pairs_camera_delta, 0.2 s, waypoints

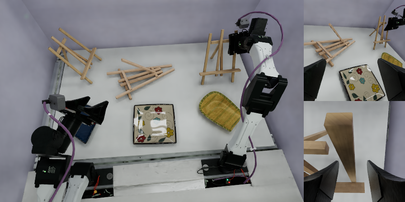R 438 -273 959, -2 -31 95, 99 -16 -3, 50. L -203 -1 641, 38 -85 35, 84 16 -52, 94. Camera 884, -1 -47 -88

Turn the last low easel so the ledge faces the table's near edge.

R: position x=-3 y=-2 z=-6 rotation rx=+1.5 ry=-2.0 rz=-1.3 grip=+1 | L: position x=-7 y=-12 z=+2 rotation rx=-2.7 ry=-0.2 rz=-3.1 grip=-1
